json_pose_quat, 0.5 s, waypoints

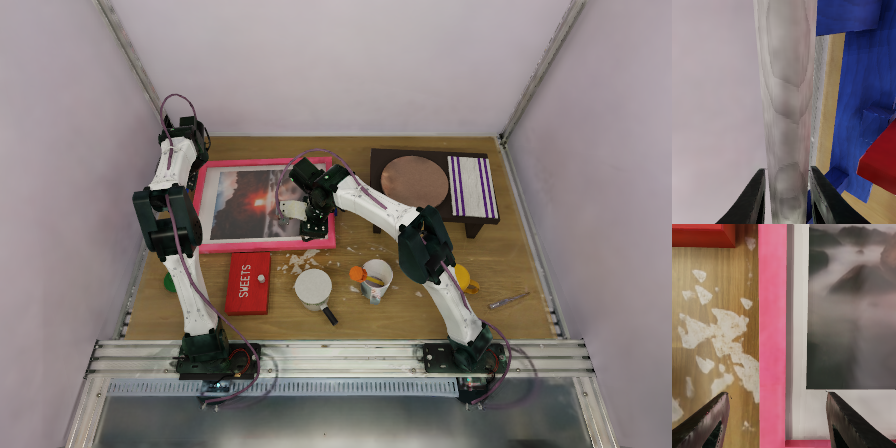R 317 97 88, 0 35 -94, 100 4 1, 44. L 429 492 133, -3 70 -71, 3 -71 -70, 16. Camera -173 16 950, 51 0 -86, 0 -100 0
{"right": {"position": [0.317, 0.097, 0.088], "rotation": [0.122, -0.681, -0.710, -0.127], "gripper": 0.044}, "left": {"position": [0.429, 0.492, 0.133], "rotation": [0.379, -0.925, -0.018, 0.007], "gripper": 0.016}}

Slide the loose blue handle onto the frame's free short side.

{"right": {"position": [0.314, 0.116, 0.032], "rotation": [0.123, -0.683, -0.710, -0.123]}, "left": {"position": [0.430, 0.491, 0.135], "rotation": [0.379, -0.925, -0.021, 0.003], "gripper": 0.000}}
